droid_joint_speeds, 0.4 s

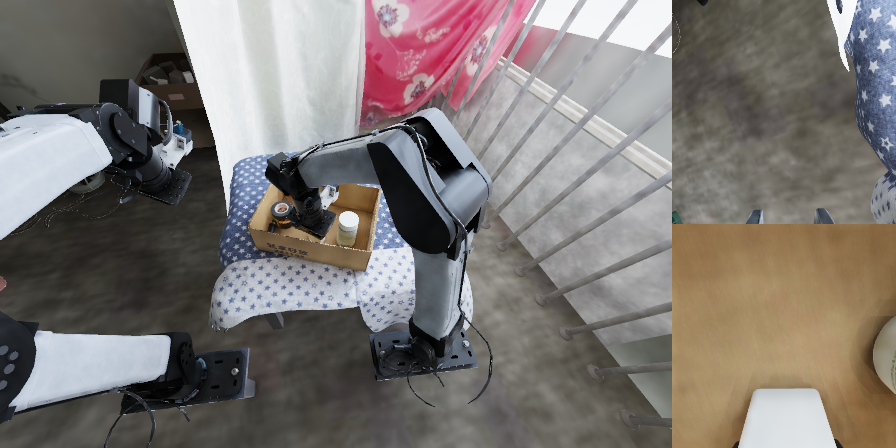R joints 39 111 75 -50 9 73, 298 -27 51, 14 -9 -99, -57 -82 0, 39. L joints 1 79 66 -50 -15 24, 329 282 192, 43 28 -86, -23 -89 -40, 27. Camera -65 -17 580, 59 -10 -80, -11 -99 4

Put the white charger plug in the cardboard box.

[0.04, -0.03, 0.17, -0.15, -0.02, -0.06, 0.72, 0.00, 0.00, 0.00, 0.00, 0.00, 0.00, 0.72]
